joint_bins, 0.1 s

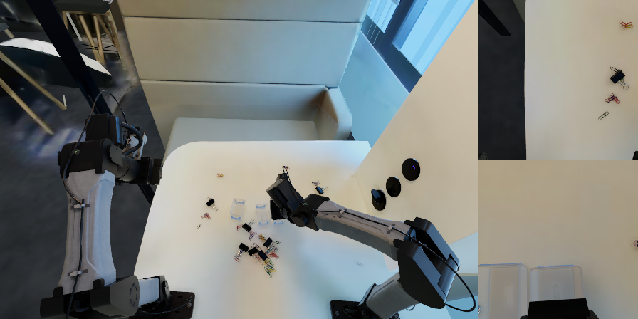R joints 47 95 62 -28 21 33, 312 -62 104, 56 9 -82, 16 -99 0, 32. L joints 13 77 98 -84 6 10, 276 357 316, 47 0 -88, 2 -100 1, 92. Camera -87 72 846, 63 2 -78, 5 -100 1

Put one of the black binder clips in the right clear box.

128 128 128 128 128 128 74 128 128 128 128 128 128 255
